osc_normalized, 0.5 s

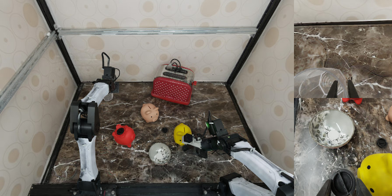R 180 -145 105, 15 67 -72, 99 -15 7, 34. L 569 283 134, 63 12 -76, 4 -99 -13, 13. Camera -141 60 879, 64 0 -77, -1 -100 0

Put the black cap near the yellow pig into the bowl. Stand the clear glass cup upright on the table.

[-0.035, 0.394, 0.045, -0.310, 0.131, -0.031, 1.00, -0.418, 0.144, -0.037, -0.004, 0.004, 0.174, 1.00]
